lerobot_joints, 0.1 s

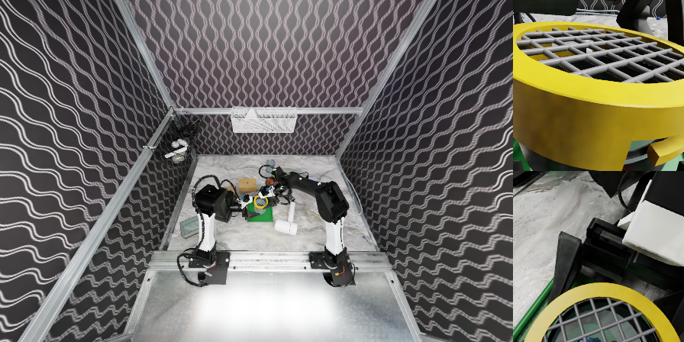R joints 33 118 84 -43 -57 -82, 278 40 104, -33 78 -53, 88 47 13, 79. L joints -15 121 28 70 68 20, 274 66 44, 8 -98 -15, -100 -9 2, 92. Camera -126 58 887, 63 1 -78, 1 -100 -1
{"right_j1.pos": 32.9, "right_j2.pos": 117.9, "right_j3.pos": 84.2, "right_j4.pos": -42.8, "right_j5.pos": -57.1, "right_j6.pos": -82.4, "right_grip.pos": 85, "left_j1.pos": -15.0, "left_j2.pos": 120.7, "left_j3.pos": 27.7, "left_j4.pos": 70.4, "left_j5.pos": 68.0, "left_j6.pos": 19.7, "left_grip.pos": 99}

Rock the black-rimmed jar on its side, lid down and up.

{"right_j1.pos": 33.0, "right_j2.pos": 119.6, "right_j3.pos": 85.5, "right_j4.pos": -43.6, "right_j5.pos": -57.0, "right_j6.pos": -82.3, "right_grip.pos": 74, "left_j1.pos": -17.5, "left_j2.pos": 122.2, "left_j3.pos": 29.0, "left_j4.pos": 74.3, "left_j5.pos": 65.6, "left_j6.pos": 17.3, "left_grip.pos": 100}
